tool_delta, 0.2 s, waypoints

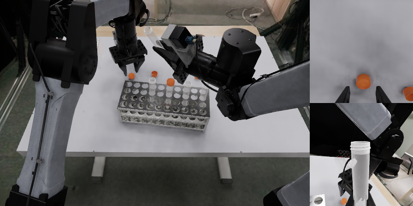R 10 343 415, -82 1 57, 51 -44 74, 14. L -81 520 511, 0 100 -2, 92 1 40, 36. Camera 549, 0 81 59, 100 0 0

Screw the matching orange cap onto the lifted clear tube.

R500500500499500500492 L499500517499499501501
